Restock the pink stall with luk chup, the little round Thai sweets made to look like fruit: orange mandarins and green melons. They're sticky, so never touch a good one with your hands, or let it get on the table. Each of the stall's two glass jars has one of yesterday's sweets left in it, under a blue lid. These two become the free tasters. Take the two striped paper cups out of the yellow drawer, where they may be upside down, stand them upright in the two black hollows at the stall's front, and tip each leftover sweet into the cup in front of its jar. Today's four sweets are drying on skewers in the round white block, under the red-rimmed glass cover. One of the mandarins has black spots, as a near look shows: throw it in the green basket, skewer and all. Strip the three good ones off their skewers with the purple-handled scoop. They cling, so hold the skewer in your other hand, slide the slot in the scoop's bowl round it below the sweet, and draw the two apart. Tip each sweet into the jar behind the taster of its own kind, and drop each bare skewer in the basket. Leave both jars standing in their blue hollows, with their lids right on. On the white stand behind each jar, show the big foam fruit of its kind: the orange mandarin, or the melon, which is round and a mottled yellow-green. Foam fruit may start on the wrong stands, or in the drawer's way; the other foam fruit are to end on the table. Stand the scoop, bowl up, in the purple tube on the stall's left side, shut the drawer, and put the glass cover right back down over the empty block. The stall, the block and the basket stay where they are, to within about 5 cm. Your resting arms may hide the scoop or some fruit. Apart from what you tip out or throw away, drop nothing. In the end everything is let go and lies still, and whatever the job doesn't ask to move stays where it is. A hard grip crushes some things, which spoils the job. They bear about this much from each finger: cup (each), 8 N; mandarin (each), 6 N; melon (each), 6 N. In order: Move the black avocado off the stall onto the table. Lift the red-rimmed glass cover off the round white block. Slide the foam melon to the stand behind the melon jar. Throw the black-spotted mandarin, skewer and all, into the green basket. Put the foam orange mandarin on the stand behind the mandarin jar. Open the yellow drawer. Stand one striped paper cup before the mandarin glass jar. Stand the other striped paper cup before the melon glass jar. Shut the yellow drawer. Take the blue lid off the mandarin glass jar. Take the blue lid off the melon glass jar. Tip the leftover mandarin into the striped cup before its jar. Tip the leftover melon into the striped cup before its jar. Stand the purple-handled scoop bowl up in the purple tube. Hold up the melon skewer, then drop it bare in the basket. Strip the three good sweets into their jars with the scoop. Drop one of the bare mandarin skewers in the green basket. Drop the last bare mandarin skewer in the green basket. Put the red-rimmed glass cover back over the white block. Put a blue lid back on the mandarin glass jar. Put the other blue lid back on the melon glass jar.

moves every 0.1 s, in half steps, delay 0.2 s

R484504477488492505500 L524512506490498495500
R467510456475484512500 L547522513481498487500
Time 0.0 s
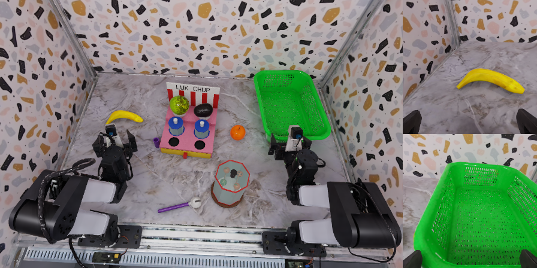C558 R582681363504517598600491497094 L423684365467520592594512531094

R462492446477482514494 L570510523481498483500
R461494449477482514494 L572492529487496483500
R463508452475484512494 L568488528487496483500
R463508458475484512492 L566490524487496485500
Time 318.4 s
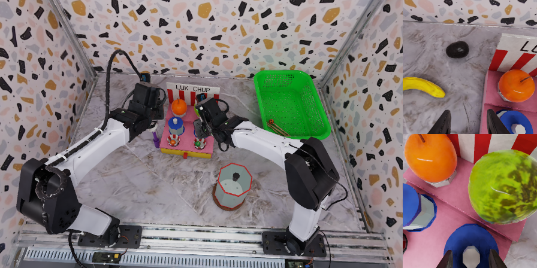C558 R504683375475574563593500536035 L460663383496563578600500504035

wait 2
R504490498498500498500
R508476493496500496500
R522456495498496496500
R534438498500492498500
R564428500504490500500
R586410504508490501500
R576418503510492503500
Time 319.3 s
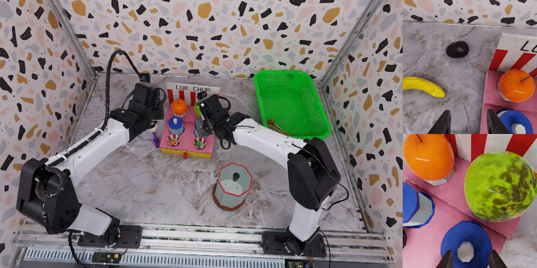C558 R507681375476576561593500537035 L460663383496563578600501504035

R556448494506492500500
R531480486500492496500
R521498483496492496500
R521494483498494496500
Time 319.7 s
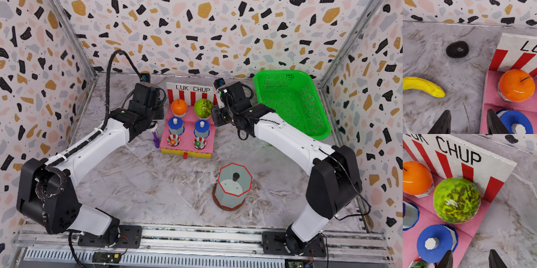C558 R518668379475571565593500536035 L460663383496563578600501504035

R523488486
R527480490502498500500
R525476490
R519480489
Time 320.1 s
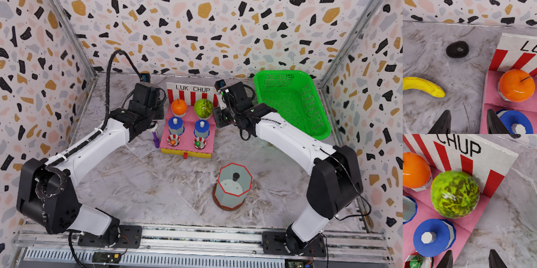C558 R519670378474573563592499538035 L460663383496563578600501504035

R513484487
R509488487
R509488487
R509488487
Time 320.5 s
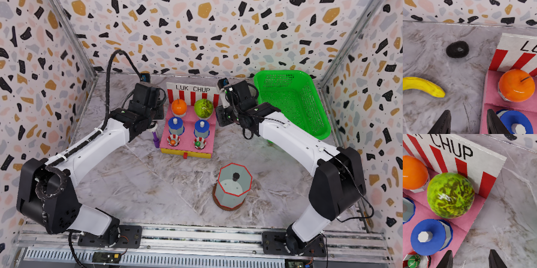C558 R521668379474573564593500538035 L460663383496563578600501504035

R507488491
R506492496
hold
hold
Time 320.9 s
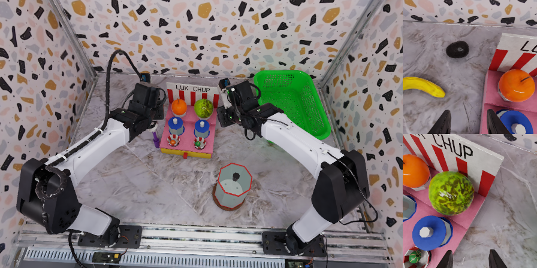C558 R522667377474572564592500539035 L460663383496563578600501504035

hold
hold
hold
hold
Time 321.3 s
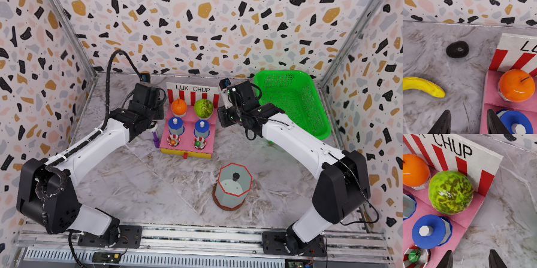C558 R523667377473572564592499539035 L460663383496563578600501504035

hold
hold
hold
hold
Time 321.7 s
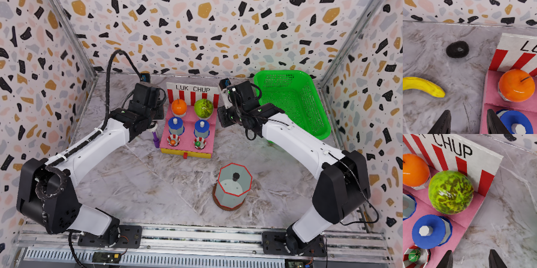C558 R523667377473572564592499539035 L460663383496563578600501504035

hold
hold
hold
hold
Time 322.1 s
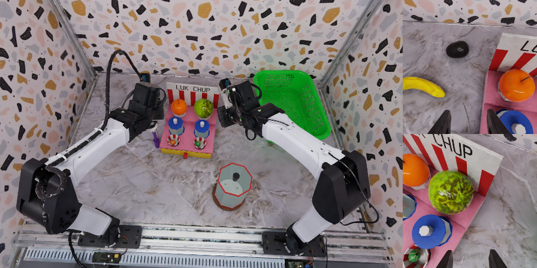C558 R523667377473572564592499539035 L460663383496563578600501504035

hold
